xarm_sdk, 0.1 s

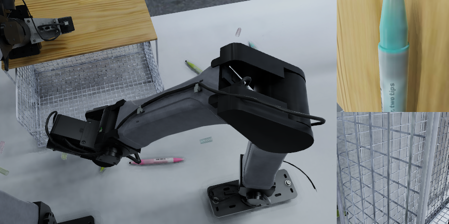R 230 62 95, 74 2 -67, 67 4 74, 36. L 445 202 200, 74 2 -68, -68 -1 -74, 12. Camera -124 -4 703, 48 -11 -87, -23 -97 0
right.set_servo_cartesian([230.4, 61.7, 95.4, 132.0, 1.0, 92.3])
right.set_gripper_position(329)
left.set_servo_cartesian([445.4, 202.3, 200.1, -132.5, 0.2, -88.6])
left.set_gripper_position(113)

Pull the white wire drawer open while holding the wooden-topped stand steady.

right.set_servo_cartesian([226.0, 53.2, 98.9, 131.1, 1.7, 91.3])
right.set_gripper_position(333)
left.set_servo_cartesian([440.7, 201.2, 192.4, -134.5, 0.2, -88.6])
left.set_gripper_position(1)
